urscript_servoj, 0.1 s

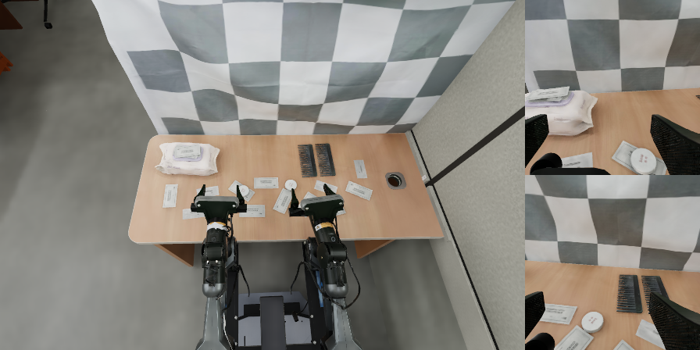R joints 2 2 0 18 21 -18, 173 -124 154, 96 16 -25, 16 -99 -2, 100. L joints 0 1 1 -2 18 7, 179 161 154, 97 2 -24, 1 -100 -7, 100. Camera -174 29 940, 46 0 -89, -1 -100 0
servoj([0.0362, 0.0319, -0.0029, 0.3153, 0.3729, -0.3143]) # right
rq_move(0) # right
servoj([0.0045, 0.0140, 0.0097, -0.0343, 0.3055, 0.1304]) # left
rq_move(0) # left

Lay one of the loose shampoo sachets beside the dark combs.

servoj([0.0425, 0.1507, -0.0600, 0.2973, 0.3715, -0.3100]) # right
rq_move(84) # right
